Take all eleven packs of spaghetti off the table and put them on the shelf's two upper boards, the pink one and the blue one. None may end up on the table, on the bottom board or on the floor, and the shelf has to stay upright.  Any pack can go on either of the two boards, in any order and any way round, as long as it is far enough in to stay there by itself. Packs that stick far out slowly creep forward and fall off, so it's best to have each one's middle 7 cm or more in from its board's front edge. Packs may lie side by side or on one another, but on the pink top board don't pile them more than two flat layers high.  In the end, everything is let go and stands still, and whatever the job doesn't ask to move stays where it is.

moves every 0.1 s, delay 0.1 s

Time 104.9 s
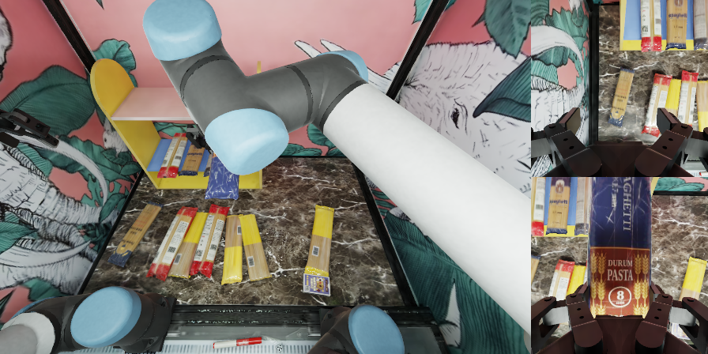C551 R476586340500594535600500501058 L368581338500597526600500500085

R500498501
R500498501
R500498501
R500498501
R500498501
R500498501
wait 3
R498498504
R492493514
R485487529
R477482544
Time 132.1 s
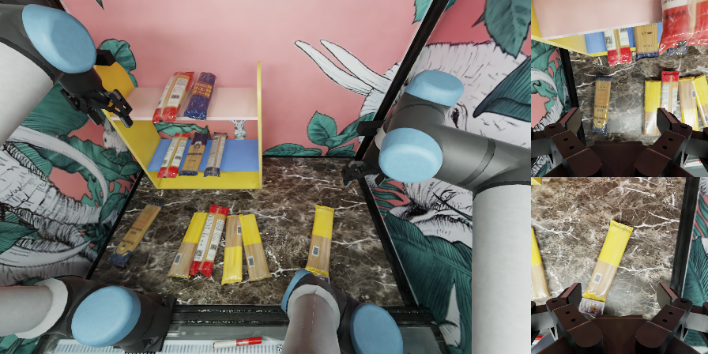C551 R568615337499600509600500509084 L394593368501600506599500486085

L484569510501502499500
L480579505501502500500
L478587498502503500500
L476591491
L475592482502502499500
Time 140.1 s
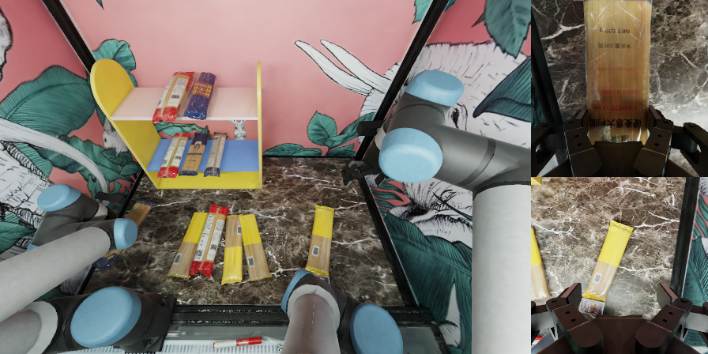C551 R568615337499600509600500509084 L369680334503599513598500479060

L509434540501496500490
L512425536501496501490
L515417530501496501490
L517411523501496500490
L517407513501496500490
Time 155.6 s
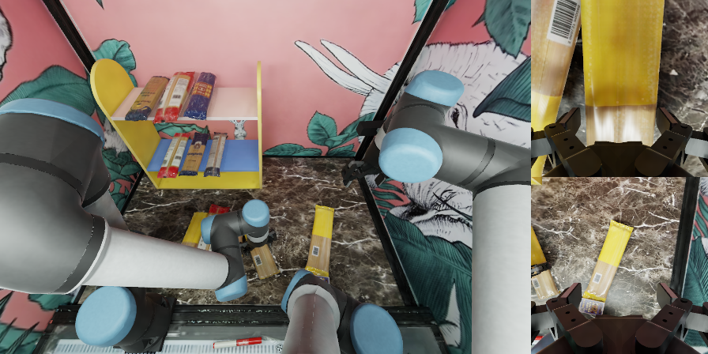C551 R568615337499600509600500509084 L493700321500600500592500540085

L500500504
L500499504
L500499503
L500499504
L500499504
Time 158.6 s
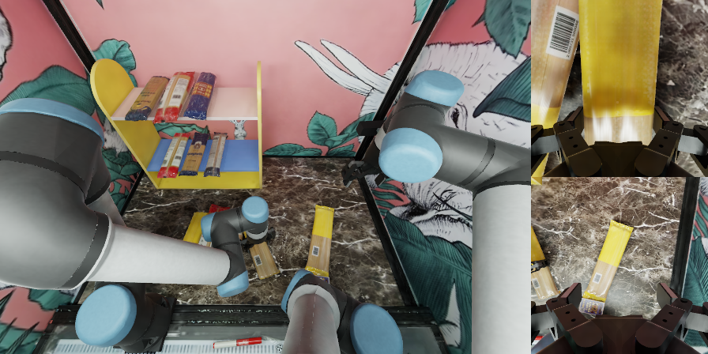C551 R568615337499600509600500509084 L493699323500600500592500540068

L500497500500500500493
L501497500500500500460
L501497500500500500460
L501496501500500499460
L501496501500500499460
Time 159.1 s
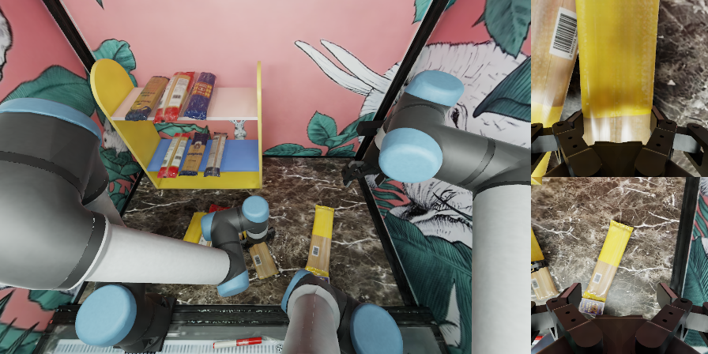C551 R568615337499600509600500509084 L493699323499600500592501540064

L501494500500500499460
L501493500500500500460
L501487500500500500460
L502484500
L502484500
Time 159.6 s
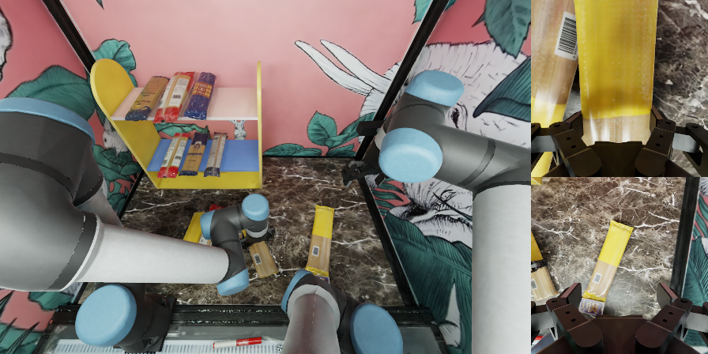C551 R568615337499600509600500509084 L492696323499600499592502540063

L502485500
L502484500
L502485500
L502491500
L502496500
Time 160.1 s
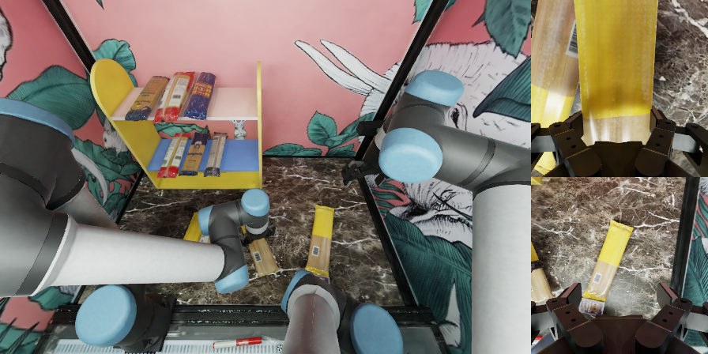C551 R568615337499600509600500509084 L492690323499600499592502540063

L502497500
L502497500
L501498500
L502498500
L502498500
L501498500
hold
L501498500
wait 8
L501497501
L502489505500501499490
L503477512501503499490
L504464519501505499490
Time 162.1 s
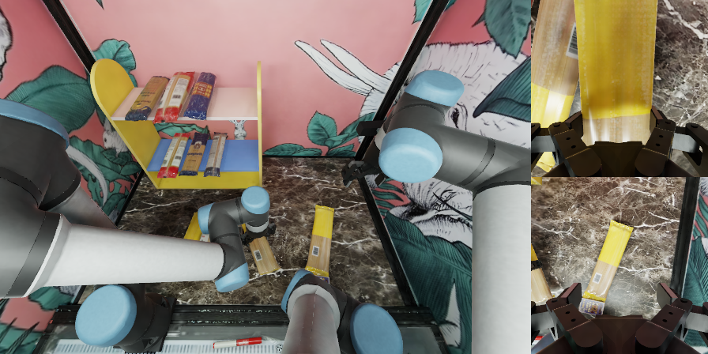C551 R568615337499600509600500509084 L493687324500600500592501539063

L502451525501506500490
L498439529500507500490
L491427531500508500490
L484418531500509500490
L475411529500509500490
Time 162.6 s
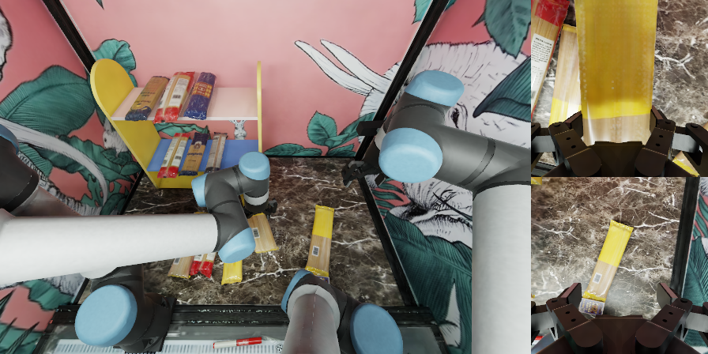C551 R568615337499600509600500509084 L492662336500600500596500529063

L465406525501509500490
L455404519501509499490
L447405512501509499490
L442409505500509500490
L440416497500509500490
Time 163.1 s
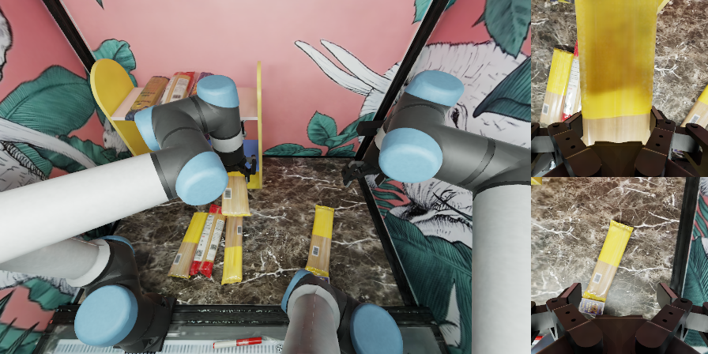C551 R568615337499600509600500509084 L471615345500600501599500513063

L441424491501508500490
L444436487501507500490
L452448486501505500490
L463463488500504500490
L477477492
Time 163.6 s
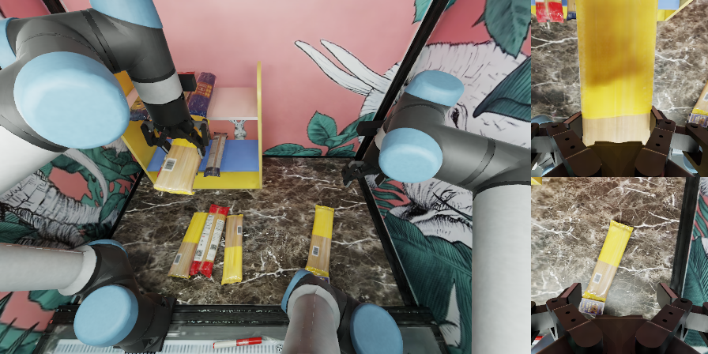C551 R568615337499600509600500509084 L449589340500600502600500503063

L490490497
L498498500
L500500501
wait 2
L500499506
L499494522
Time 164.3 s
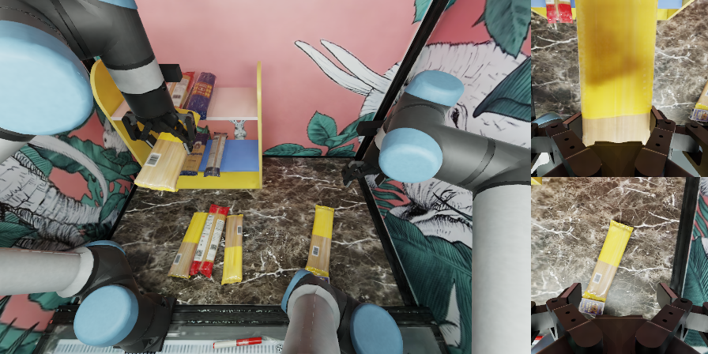C551 R568615337499600509600500509084 L445585339500600502600500502063

L496488546
L489484571
L477486591
L461491605
L444498612500500500460
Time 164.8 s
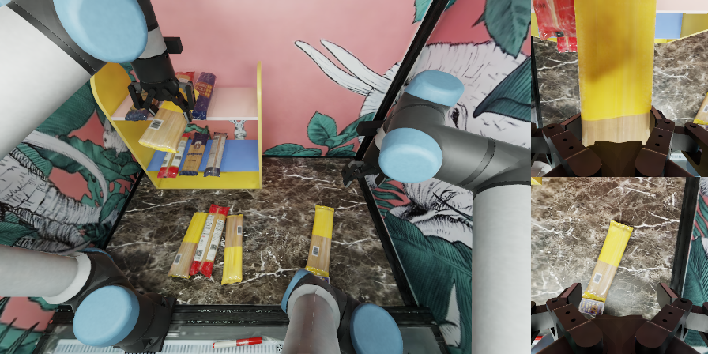C551 R568615337499600509600500509084 L437579370500600502600500502053

L428506610500500500460
L417513600500500500460
L416517583500500500472
L426517562500500500474
L450513538500500500475
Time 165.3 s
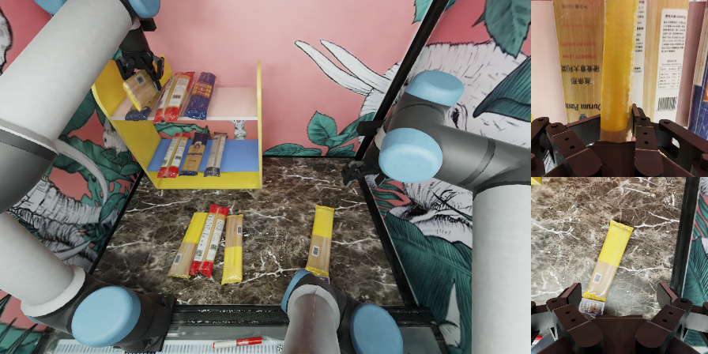C551 R568615337499600509600500509084 L402583412500600502600500501024

L477508516500500500476
L495503505500500500476
L500502501
hold
hold
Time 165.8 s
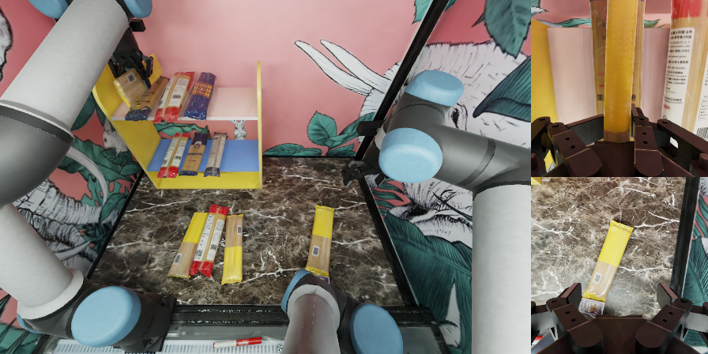C551 R568615337499600509600500509084 L397585416500600502600500501022

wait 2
L498502501500500508490
L496502500501501517490
L495502500502501523490
L495501499502501523490
L495501499502500523490
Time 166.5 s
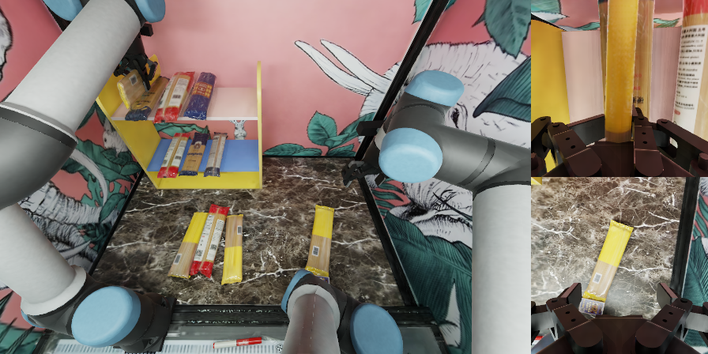C551 R568615337499600509600500509084 L395586416477597504597523501021

L496501499502501523490
L498503498501501514490
L500505499500500506490
L500503498500500500514
L500501499500500500513
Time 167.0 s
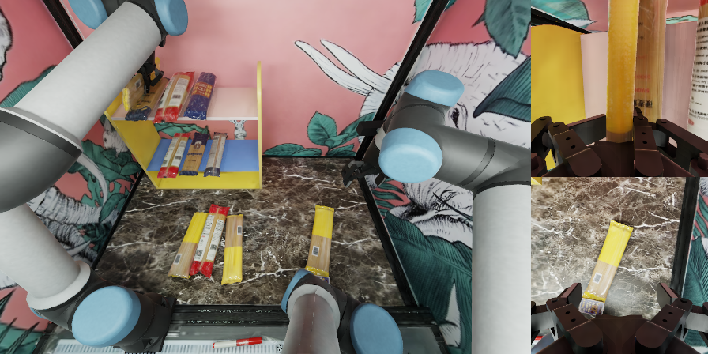C551 R568615337499600509600500509084 L394587416458591505591542501021

L500500499500500500513
L500500500500500500508
hold
hold
hold
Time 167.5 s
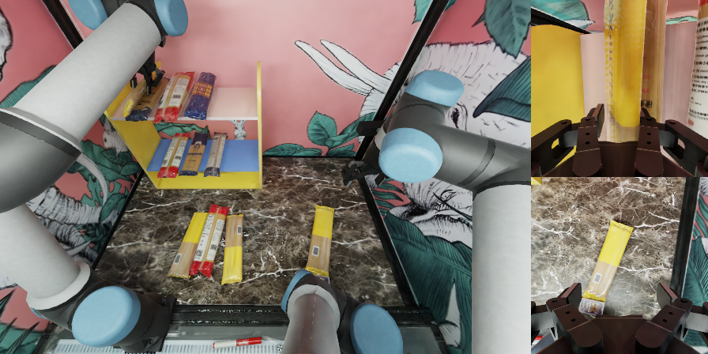C551 R568615337499600509600500509084 L394587416458591506591542501034

hold
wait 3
L501499499500500501514
L501497499500500501514
L503495499500500500527
L505493500500500500516
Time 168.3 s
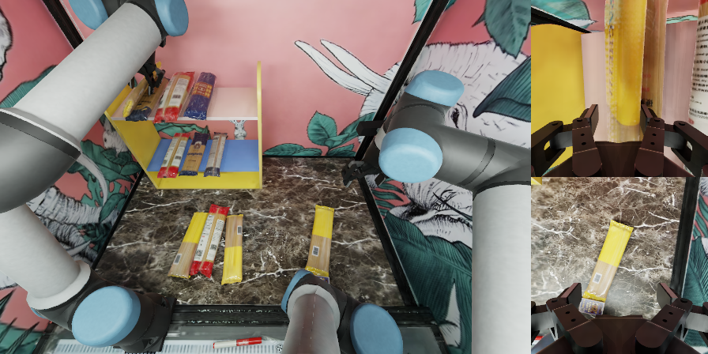C551 R568615337499600509600500509084 L394587416457590506590543501048

L507491500500500500527
L508490500500500500516
L509490500500500499522
L510490501500500500511
L511489501500500500509
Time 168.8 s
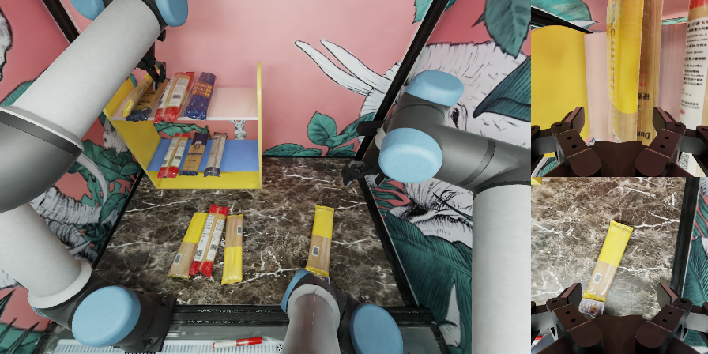C551 R568615337499600509600500509084 L396582415458590506591542501081

L511489501
L508487501
L506486502
L504488502
L504488502
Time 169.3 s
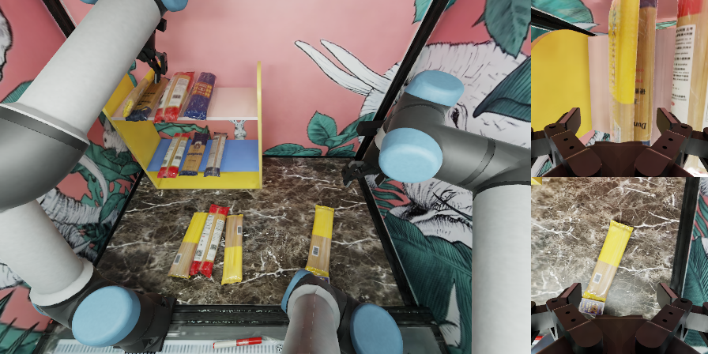C551 R568615337499600509600500509084 L399575415458590506591542501085

L503487502
L503484502
L502491502
L502497502
L502502502
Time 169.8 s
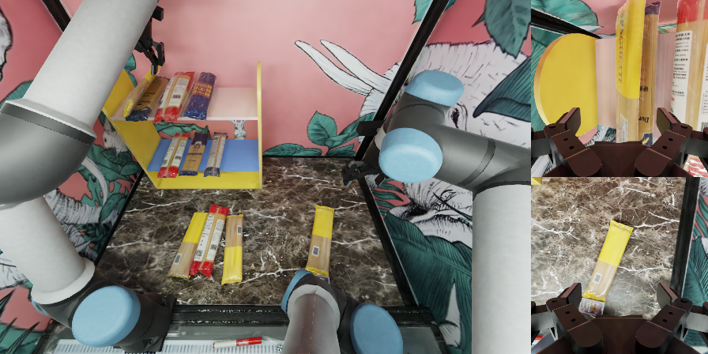C551 R568615337499600509600500509084 L399570415458590506591542501085

L502502502
L502502502
L502502502
L502502502
L502501501
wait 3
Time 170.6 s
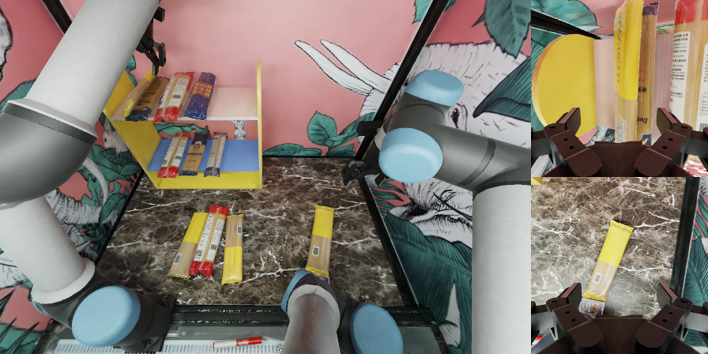C551 R568615337499600509600500509084 L400571415458590506591542501085

hold
L513499490500500498500
L543498464501499492500
L576497428500498485500
L589498402499497481500
L578500399497497482500
L550502424498498487500
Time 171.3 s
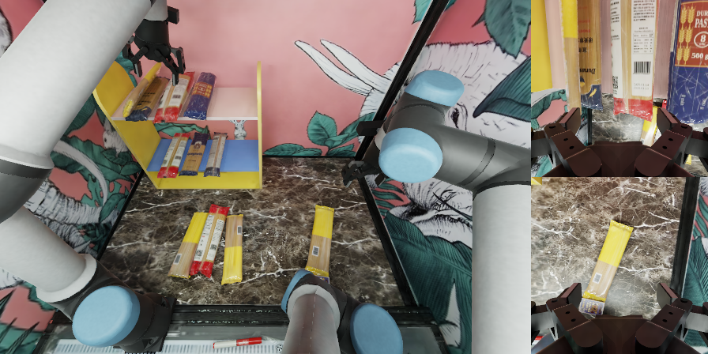C551 R568615337499600509600500509084 L425570390474597504597526503085

L522501462499499494500
L504500489
hold
hold
hold
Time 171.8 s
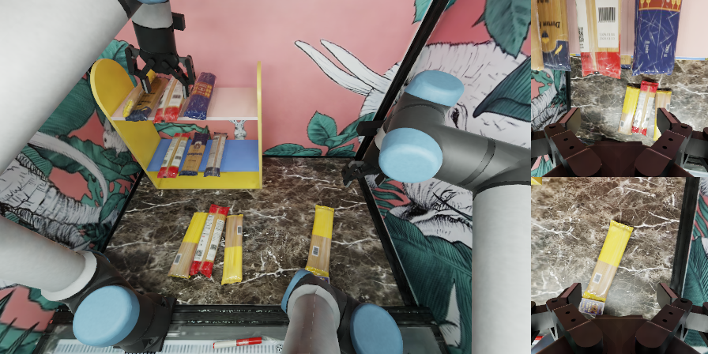C551 R568615337499600509600500509084 L435571376482598502598518504085

hold
L502503500
L510512501
L522525503500500498500
L533539503
L542551500501499497500
L549563495501499497500
L553574489501499496500
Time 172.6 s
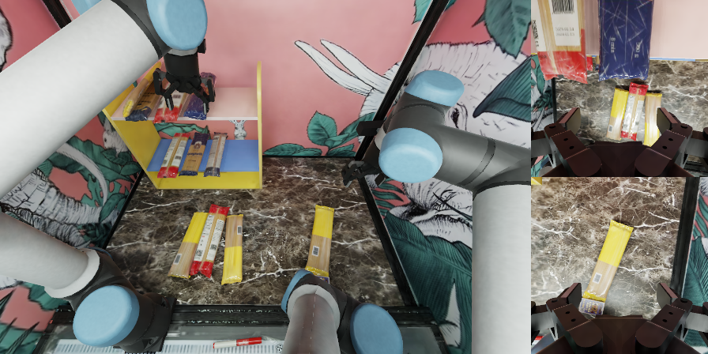C551 R568615337499600509600500509084 L447586377485599503599515505085

L554583482501500496500
L552590473501500496500
L547593464500500496500
L539595456499499496500
L530594449499499496500
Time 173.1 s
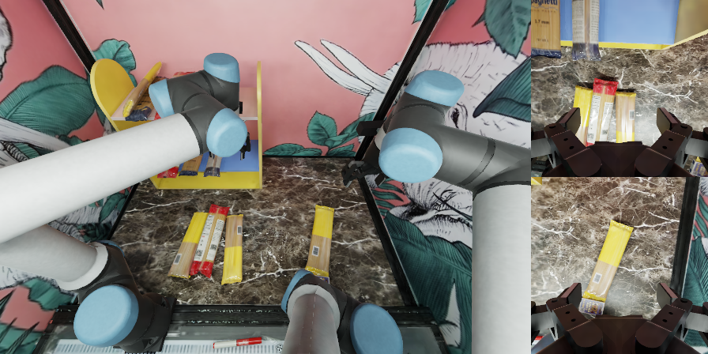C551 R568615337499600509600500509084 L472630364491600503599509506085

L520592444500499496500
L510586442499500496500
L501578443499500496500
L494569445498500496500
L488559450499499497500
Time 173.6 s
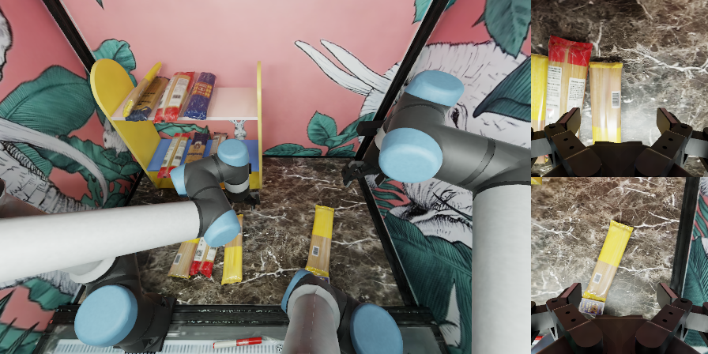C551 R568615337499600509600500509084 L476665341497600502600503506085

L484550456
L484539465499500498500
L486528474
L491516484
L496506492
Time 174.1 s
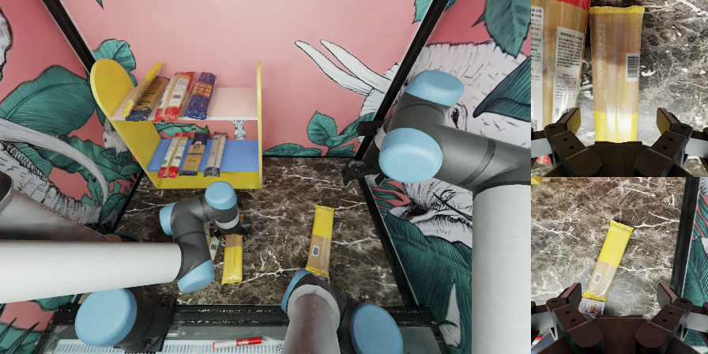C551 R568615337499600509600500509084 L470685323500600501600500507085

L499501498
hold
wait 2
L500506499
L501512499499499500500
L500515498
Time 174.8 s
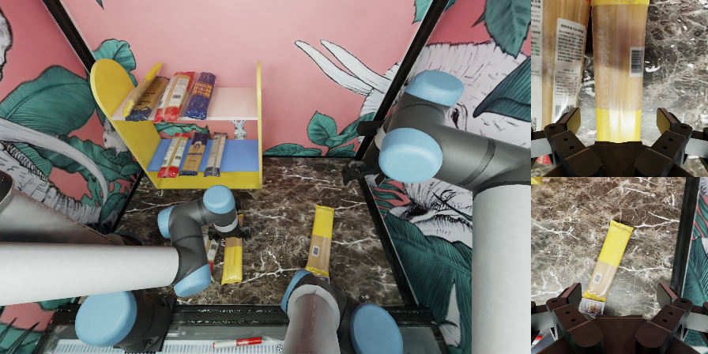C551 R568615337499600509600500509084 L469686323500600501600500507085

L500516499
L499516499
L500516499
L500515499
L500516499
